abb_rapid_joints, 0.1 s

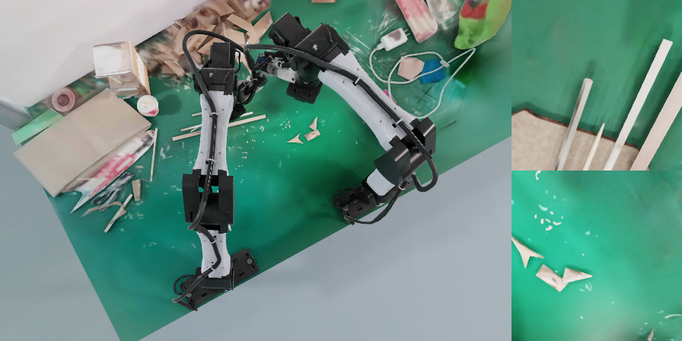R joints 13 98 97 -89 1 -28, 294 -164 191, -1 0 -100, 66 -75 0, 40. L joints -31 125 108 -72 1 55, 368 8 70, 1 -2 -100, -100 -8 -1, 3. Camera 87 71 1225, 9 -5 -99, -48 -88 0
T_ROB_R: MoveAbsJ [12.8,98.3,96.5,-89.1,0.5,-28.1], vmax, fine, tool0;
T_ROB_R: g_MoveTo 39.7;
T_ROB_L: MoveAbsJ [-30.7,125.2,107.7,-71.6,1.3,54.7], vmax, fine, tool0;
T_ROB_L: g_MoveTo 3.3;

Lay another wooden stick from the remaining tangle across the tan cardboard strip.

T_ROB_R: g_MoveTo 40.2;
T_ROB_L: MoveAbsJ [-31.8,136.0,121.7,-76.9,0.7,68.2], vmax, fine, tool0;
T_ROB_L: g_MoveTo 0.0;
